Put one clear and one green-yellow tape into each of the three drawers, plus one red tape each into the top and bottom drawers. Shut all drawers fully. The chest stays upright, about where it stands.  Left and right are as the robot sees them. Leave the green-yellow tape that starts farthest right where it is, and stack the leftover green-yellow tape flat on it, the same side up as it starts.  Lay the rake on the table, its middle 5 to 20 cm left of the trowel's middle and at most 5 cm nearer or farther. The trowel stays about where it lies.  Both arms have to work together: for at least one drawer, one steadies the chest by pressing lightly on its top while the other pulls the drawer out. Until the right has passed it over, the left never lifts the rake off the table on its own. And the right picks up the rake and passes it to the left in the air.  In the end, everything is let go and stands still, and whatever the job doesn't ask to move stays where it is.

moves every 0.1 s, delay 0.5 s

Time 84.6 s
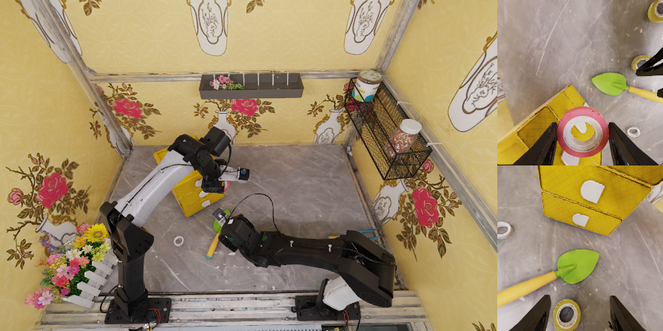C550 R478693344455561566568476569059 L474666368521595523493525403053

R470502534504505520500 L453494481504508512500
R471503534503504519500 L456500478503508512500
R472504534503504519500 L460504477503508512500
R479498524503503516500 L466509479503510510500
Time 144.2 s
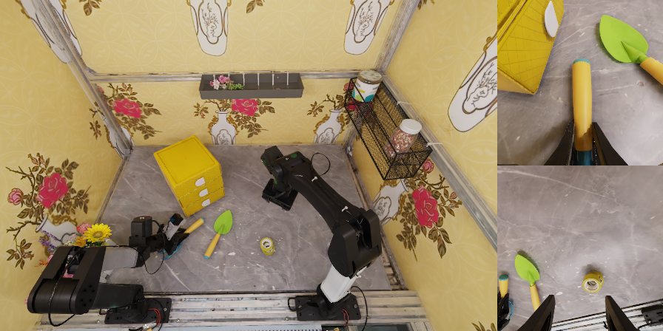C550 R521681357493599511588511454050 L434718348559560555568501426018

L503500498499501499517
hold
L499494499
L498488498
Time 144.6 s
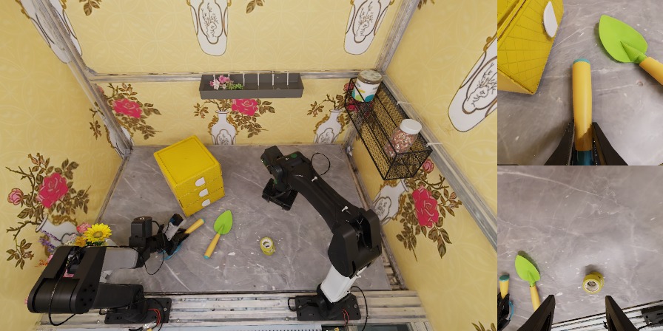C550 R521681357493599512588511454050 L435718347559559555567501426020

L496477497
L495470498
L495476498
L495483495497500501500
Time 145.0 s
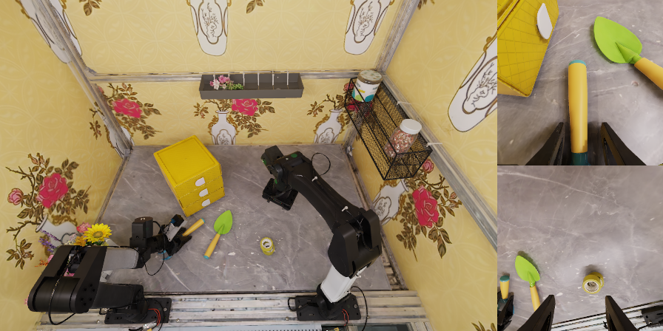C550 R521681357493599512588511454050 L436718347561559554566501425039

L495489493495500501500
L495487494496500501500
L495484498
L496486498
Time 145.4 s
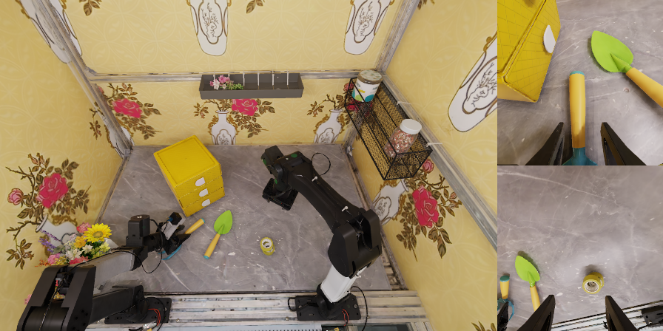C550 R521681357493599512588511454050 L436711347561556556566503425039

L496488498
L496488498
L496487499
L496486500
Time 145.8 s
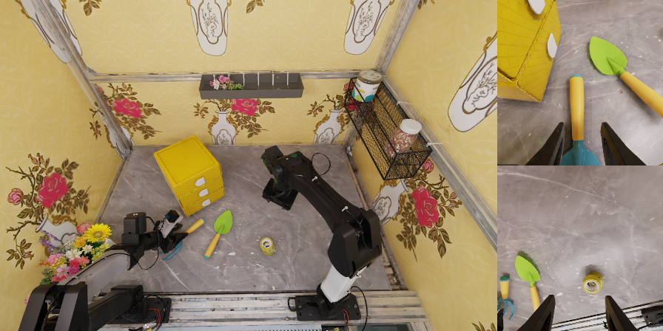C550 R521681357493599512588511454050 L435707345561558554565501424039

L497489501
L497491501
L497494502
L497493502
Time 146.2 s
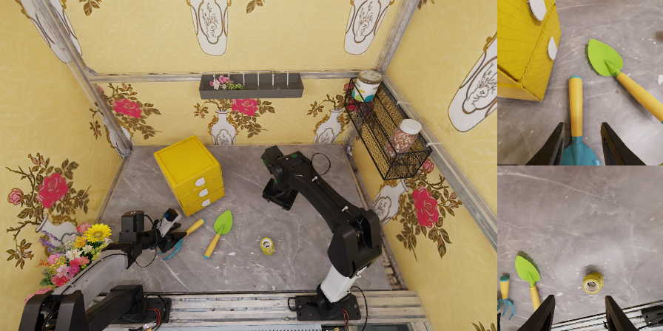C550 R521681357493599512588511454050 L434704344562558553565500424039

L497492503
L497492503
L498493503
L499496502
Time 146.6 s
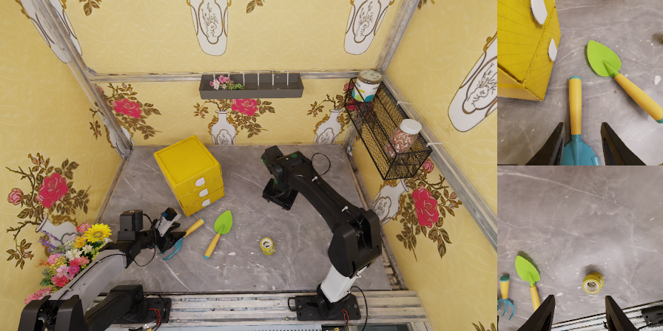C550 R521681357493599512588511454050 L434703344562559552565499424039

hold
hold
hold
hold
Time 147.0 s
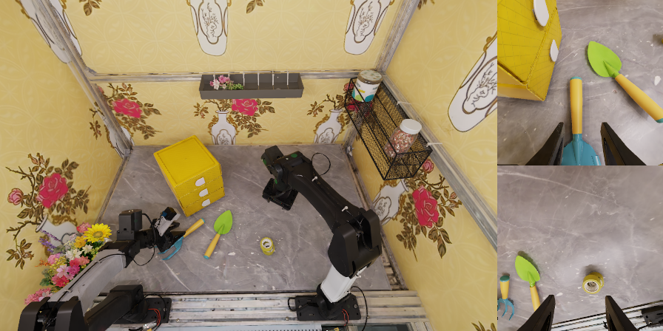C550 R521681357493599512588511454050 L434701344561559553565500424039

hold
hold
hold
hold
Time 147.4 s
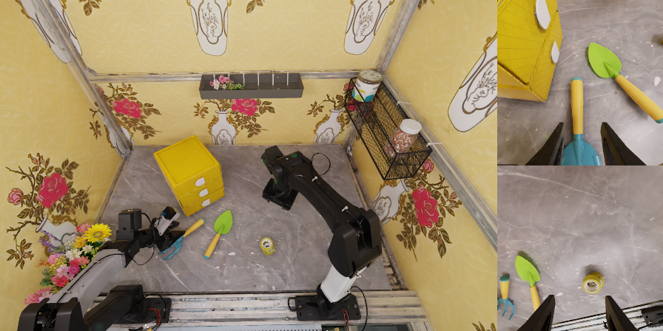C550 R521681357493599512588511454050 L434701344561559553565500424039

hold
hold
hold
hold
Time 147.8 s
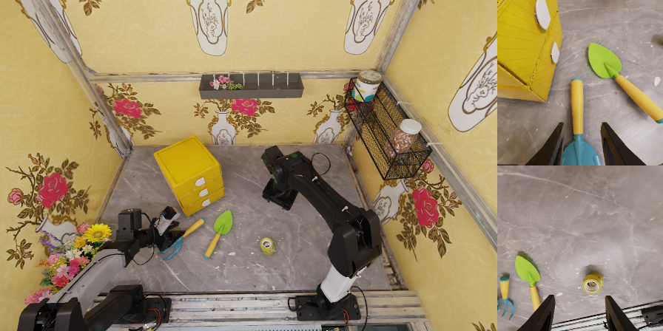C550 R521681357493599512588511454050 L434701344561559553565500424039

hold
hold
hold
hold
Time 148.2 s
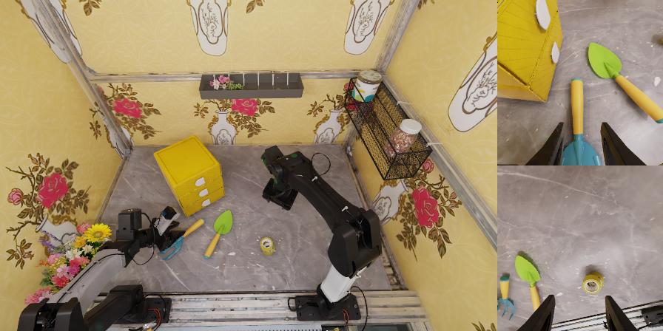C550 R521681357493599512588511454050 L434701344561559553565500424039

done
